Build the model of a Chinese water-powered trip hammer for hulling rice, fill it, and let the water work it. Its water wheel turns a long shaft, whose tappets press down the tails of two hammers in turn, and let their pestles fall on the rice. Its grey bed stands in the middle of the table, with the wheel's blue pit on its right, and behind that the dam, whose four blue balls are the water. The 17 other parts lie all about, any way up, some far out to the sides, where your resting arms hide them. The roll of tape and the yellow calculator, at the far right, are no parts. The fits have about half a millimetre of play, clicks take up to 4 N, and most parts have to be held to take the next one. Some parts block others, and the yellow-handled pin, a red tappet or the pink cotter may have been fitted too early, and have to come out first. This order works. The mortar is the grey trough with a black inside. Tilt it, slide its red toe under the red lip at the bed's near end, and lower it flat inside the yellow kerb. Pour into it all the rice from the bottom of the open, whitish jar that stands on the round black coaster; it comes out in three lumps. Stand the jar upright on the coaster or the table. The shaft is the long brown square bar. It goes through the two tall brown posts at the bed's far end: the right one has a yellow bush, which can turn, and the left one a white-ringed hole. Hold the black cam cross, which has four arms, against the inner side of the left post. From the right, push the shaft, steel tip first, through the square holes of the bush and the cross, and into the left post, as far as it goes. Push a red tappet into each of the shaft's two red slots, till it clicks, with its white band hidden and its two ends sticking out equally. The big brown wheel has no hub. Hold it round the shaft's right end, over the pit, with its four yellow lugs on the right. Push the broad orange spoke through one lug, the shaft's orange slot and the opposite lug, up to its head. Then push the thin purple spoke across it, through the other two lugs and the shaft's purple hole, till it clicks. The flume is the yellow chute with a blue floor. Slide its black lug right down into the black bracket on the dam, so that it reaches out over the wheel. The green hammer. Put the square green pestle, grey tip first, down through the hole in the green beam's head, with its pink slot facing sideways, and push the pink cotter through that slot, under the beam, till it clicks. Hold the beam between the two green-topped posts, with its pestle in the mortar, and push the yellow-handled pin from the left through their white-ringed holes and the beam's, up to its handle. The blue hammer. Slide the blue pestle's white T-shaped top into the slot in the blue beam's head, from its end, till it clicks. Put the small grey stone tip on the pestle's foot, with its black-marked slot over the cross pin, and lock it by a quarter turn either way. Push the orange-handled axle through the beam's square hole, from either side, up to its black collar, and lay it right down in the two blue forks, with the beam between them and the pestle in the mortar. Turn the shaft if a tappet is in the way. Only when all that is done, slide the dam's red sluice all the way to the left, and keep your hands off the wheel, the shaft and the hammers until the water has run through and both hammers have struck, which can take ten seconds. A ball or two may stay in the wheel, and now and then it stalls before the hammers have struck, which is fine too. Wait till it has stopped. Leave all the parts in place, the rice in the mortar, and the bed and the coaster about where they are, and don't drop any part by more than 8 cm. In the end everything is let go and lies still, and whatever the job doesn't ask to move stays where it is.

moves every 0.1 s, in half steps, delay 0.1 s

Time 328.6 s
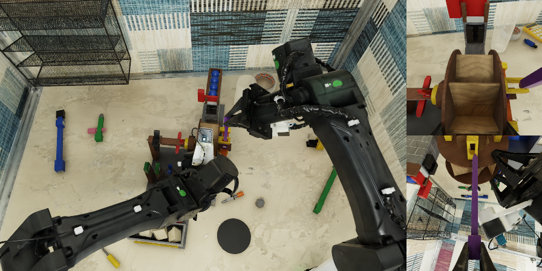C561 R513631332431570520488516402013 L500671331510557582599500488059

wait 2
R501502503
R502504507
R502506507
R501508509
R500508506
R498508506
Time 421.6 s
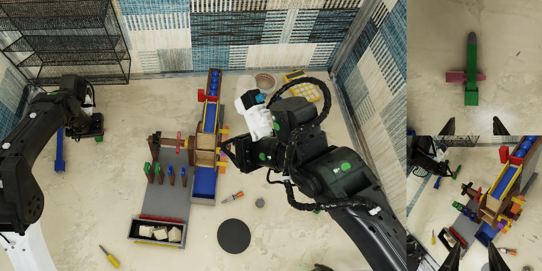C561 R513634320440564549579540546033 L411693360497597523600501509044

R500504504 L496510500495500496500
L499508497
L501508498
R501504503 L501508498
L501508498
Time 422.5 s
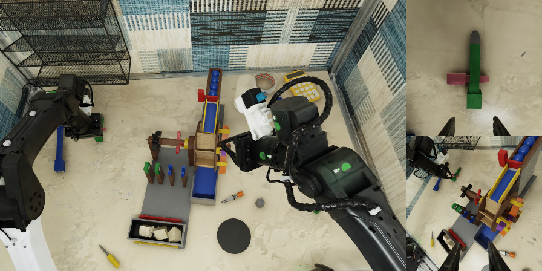C561 R513633320440563550580539546033 L411694360498598521600500510044

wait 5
L499516508503500499500
L499530515505500498500
L497530514
L497536509
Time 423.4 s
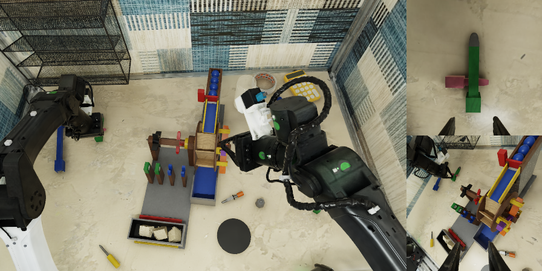C561 R513634320440563550580539546033 L411696361499598522600499509044

L497536503
L497536501
L497534497
L498532495498500499500
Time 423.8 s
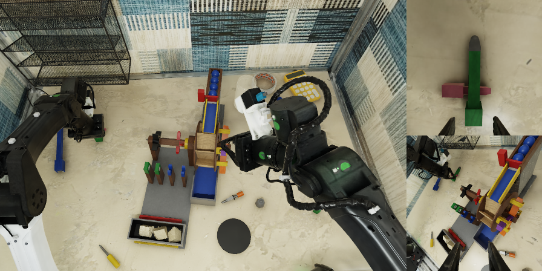C561 R513634320440563550580539546033 L410699362500597523600498509044

L498530495
L498530493496500499500
L499530491
L499526491
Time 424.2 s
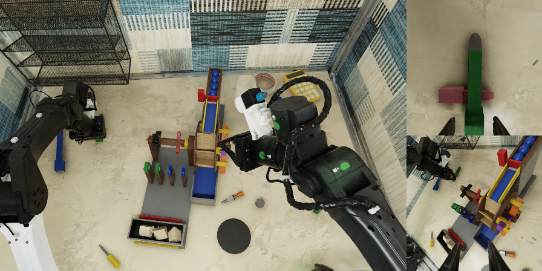C561 R513634320440563550580539546033 L410702362500597523600498509044

L499520491
L499516491
L499514491
L499514491
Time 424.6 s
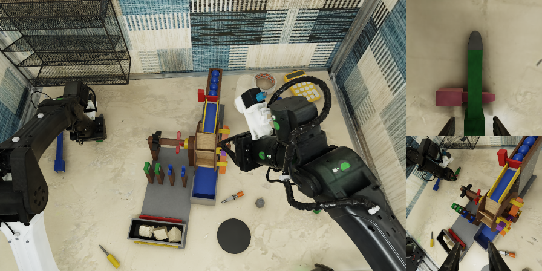C561 R513634320440563550580539546033 L410704362500598522600498509044

L498508493
hold
hold
L500500500500500500460
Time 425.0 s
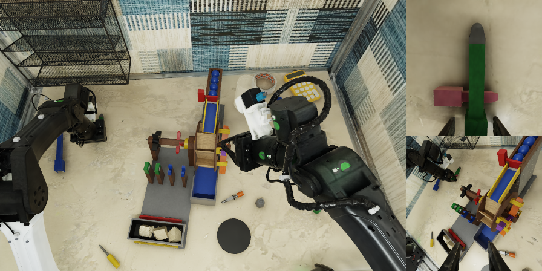C561 R513634320440563550580539546033 L410705361500598521600498509044

L500498500500500500460
L500498500500500500479
L500498500500500500481
L500498500500500500481
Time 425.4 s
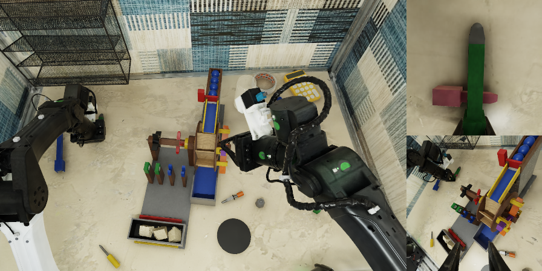C561 R513634320440563550580539546033 L410705361500598521600498509021

L500498500500500500481
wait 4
L501470498
L503440497500502500490
L503434499
L515414499508516501490
L526400493516528502490
L529400491518530502490
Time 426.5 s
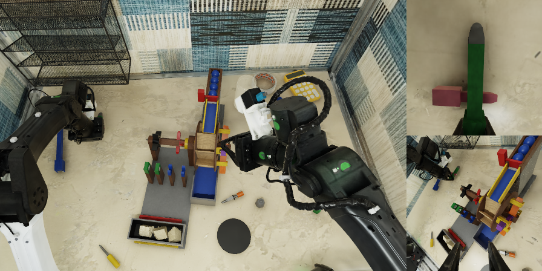C561 R513634320440563550580539546033 L410700360501598519600498506020

L536400488523536502490
L546412485525542501490
L561428478527548502490
L570430483533550502490
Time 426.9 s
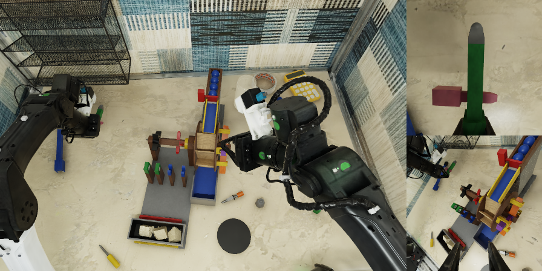C561 R513634320440563549580539546033 L413688357504596527600499490020

L576430490540550500490
L579432495545550500490
L580434498548548498490
L582436498550548497490
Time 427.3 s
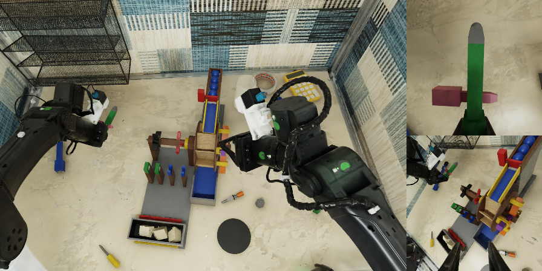C561 R513634320440563549580539546033 L423683352512592537594501467020

L583436501551548495490
L584432499551548495490
L585430502551548495490
L586428498553548496490
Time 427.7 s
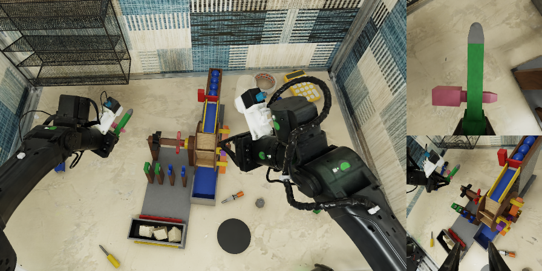C561 R513634320440563549580539546033 L434679348522585548585507447020

L587430496551548495490
L586430493551548493490
L586428493551548493490
L585428489551548493490
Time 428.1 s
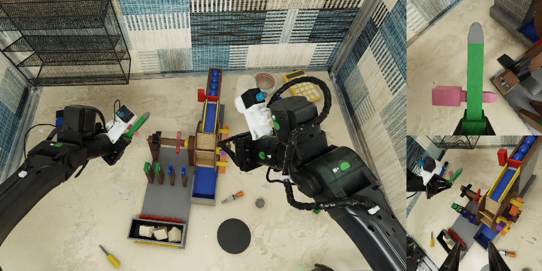C561 R513634320440563549580539546033 L445675344535576555571517432020

L588424488551548493490
L588424486552550492490
L587424483552550492490
L587426479552550492490
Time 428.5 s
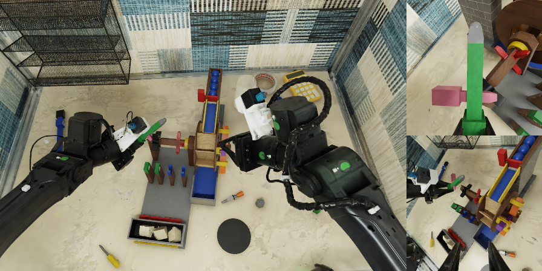C561 R513634320440563549580539546033 L455670341549565558555529421020

L587424477552550492490
L588422475552550492490
L586422474552550492490
L585424472552550492490
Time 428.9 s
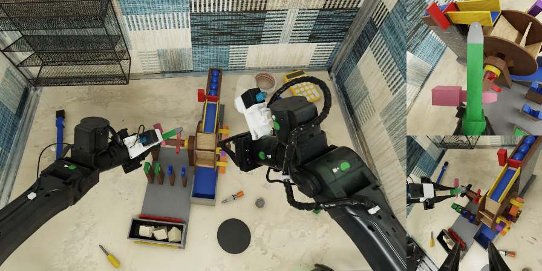C561 R513634320440563549580539546033 L467666337563554556536543417020

L584426469552550492490
L585428467550550491490
R485498499 L583432465548550490490
R474496501499502502500 L581438466546548491490
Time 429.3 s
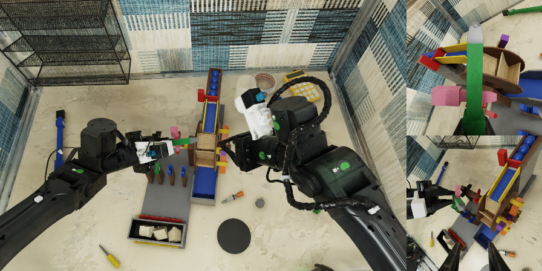C561 R513634320441563550580539546033 L478660333576543549518558421020

R474496501 L563450474537536492490
R472490500 L557452478533532493490
R476484502505500504500 L551448483531530490490
R474480501508498503500 L552448485531530490490
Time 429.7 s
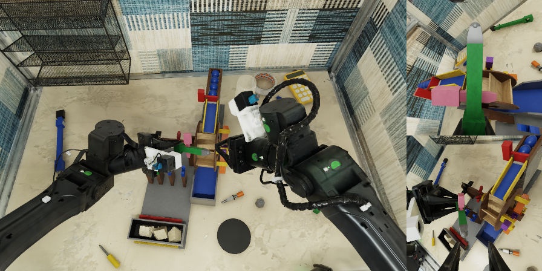C561 R510636319441565547580540544033 L485657329584537540505568427020

R475480504508498503500 L548448486529526491490
R481478506508500503500 L538450489524520492490
R489478507507500505500 L534452489521518491490
R493478508507500505500 L533454493519516490490
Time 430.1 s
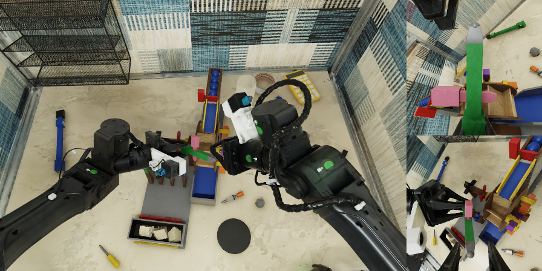C561 R507636319441566546580540545033 L490655327587534535499573432020

R493478506507500505500 L535456492518516492490
R492478505507500505500 L536456490518516492490
R492478505508500503500 L536456490520518492490
R493482506508500503500 L531460490518516492490
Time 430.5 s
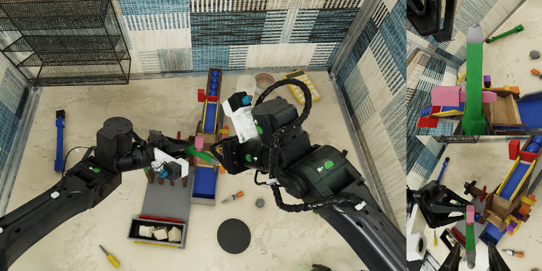C561 R507635319441565547580540545033 L492654326589532532496576435020

R494488504 L524464492514512490490
R497496501 L520464492512510492490
L519464494512508492490
L517466495509506493490
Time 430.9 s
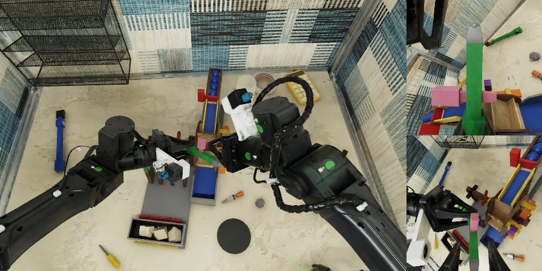C561 R506633320440563549579540546033 L494653326590531530494578437020

L517466495509506493490
L514470497509506493490
L509478499507504494490
L504490500
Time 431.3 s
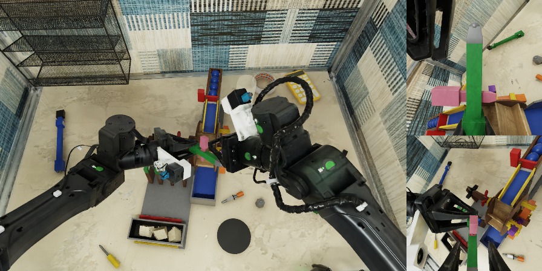C561 R506633320440563549579540546033 L495650326592528528494580440020

L502496501
hold
hold
hold
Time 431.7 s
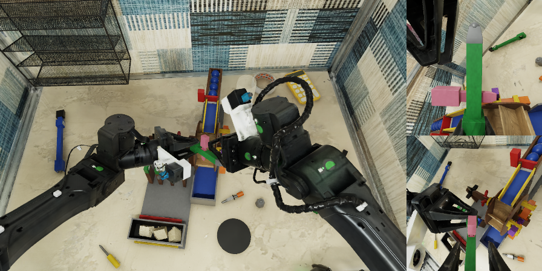C561 R506633320440563549579540546033 L496649326592526528495581442021

hold
R490504509499502502500
R481506516499506504500
R475508523500506506500
R476508523500508504500
R484510520499506504500
R488514515
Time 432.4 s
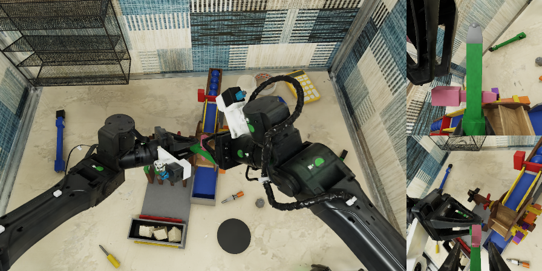C561 R503634322439562550579542545033 L496649326592526528495581442021

R491520514
R490522509496500499500
R491528507
R493528506495500496500
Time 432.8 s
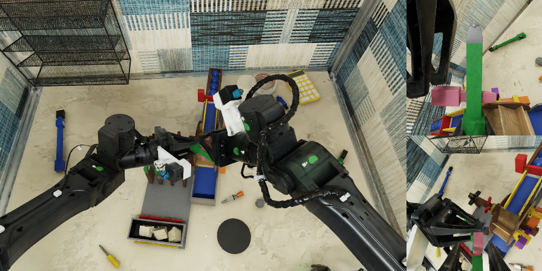C561 R501635324439561550579542544033 L496649326592526528495581441021

R497524503
R497522501
R500520500
R500520500
R502520501
R502518501
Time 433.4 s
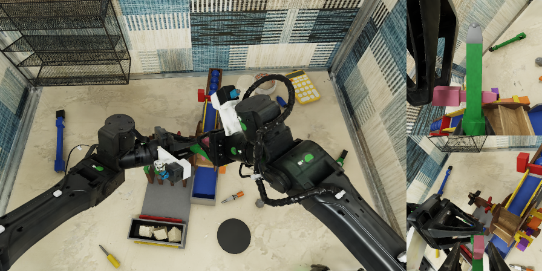C561 R500636324439562550579542544033 L496649326592526528495581441021

R500514500
R500508500
hold
hold
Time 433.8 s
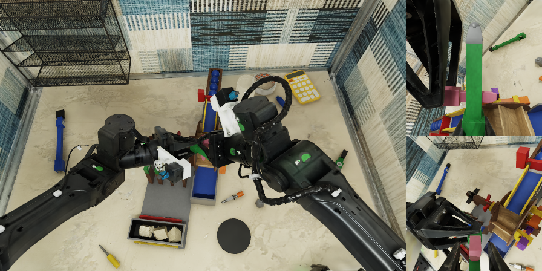C561 R500638324440563549580542543033 L496649326592526528495581441021

hold
hold
R500498500500500500467
R500500500500500500467
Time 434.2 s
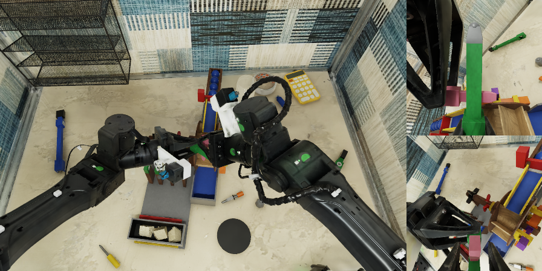C561 R500638324440563549580542543023 L496649326592526528495581441021

R500498500500500500487
R500498500500500500490
R500498500500500500490
R500498500500500500490
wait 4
R499492504504500501490 L501506498497500501490
R498486510508500503490 L500512494495502502490
R500480513509502503490 L501516492494502504490
R498474516511502504490 L502520490492502504490
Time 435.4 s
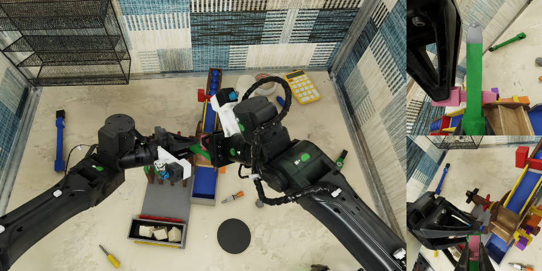C561 R500638324440563549580542543011 L496649326592526528495581441021

R499468521515502506490 L502524488492504505490
R498464523517502506490 L503528486492504505490
R498462523517502506490 L501528485492504505490
R495458526519502507490 L502532484489506507490
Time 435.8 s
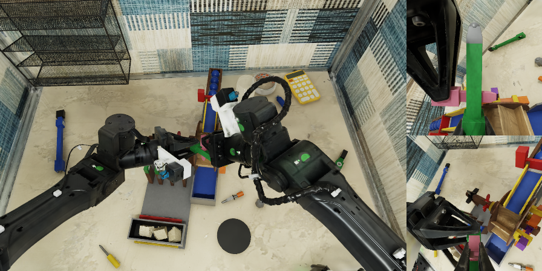C561 R500638324441564549580542543011 L496649326592527528495580441021

R494452528521502508490 L502536482489506507490
R494452528523502508490 L502536482489506507490
R493446530524502509490 L503538480489508507490
R493440530526502510490 L504542478486508508490
R493440530526502510490 L504542478486508508490
R493440530526502510490 L504540478486508508490
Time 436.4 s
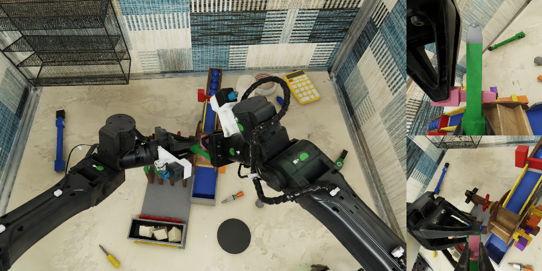C561 R500639324441564549580541543011 L496650326592527528494580440021

R493440530524502509490 L502538477487508506490
R493440530524502509490 L502538477487508506490
R493440530524502511490 L502538477489508507490
R494440528524502511490 L502538477487508506490
R493444525522502510490 L504534478489508507490
